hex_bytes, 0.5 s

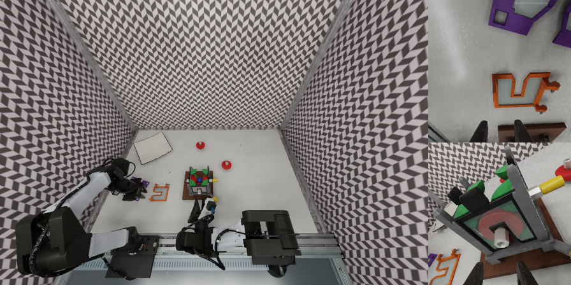R -74 693 207, -15 21 97, 86 51 2, 30. L -363 718 248, 25 97 3, -1 -3 100, 24. Camera 799, -1 77 63, 100 1 0

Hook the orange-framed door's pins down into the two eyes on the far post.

800800800800800800ABB8068017FC800800800BC1
